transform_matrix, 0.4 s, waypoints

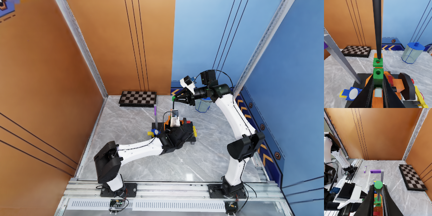R 359 -13 390, -4 96 -26, 100 3 -1, 16. L 324 -3 250, 96 4 -26, 4 -100 0, 18. Camera -131 52 897, 64 1 -77, 1 -100 -1
right matrix: 0.000 0.999 -0.035 0.359 0.265 0.034 0.964 -0.013 0.964 -0.009 -0.264 0.390; gripper: 0.016
left matrix: 0.262 0.038 0.964 0.324 0.009 -0.999 0.037 -0.003 0.965 -0.001 -0.262 0.250; gripper: 0.018

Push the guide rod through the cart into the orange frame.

right matrix: 0.002 0.999 -0.035 0.359 0.265 0.033 0.964 -0.013 0.964 -0.012 -0.264 0.390; gripper: 0.000
left matrix: 0.247 0.028 0.969 0.329 0.008 -1.000 0.027 -0.002 0.969 0.001 -0.247 0.248; gripper: 0.000
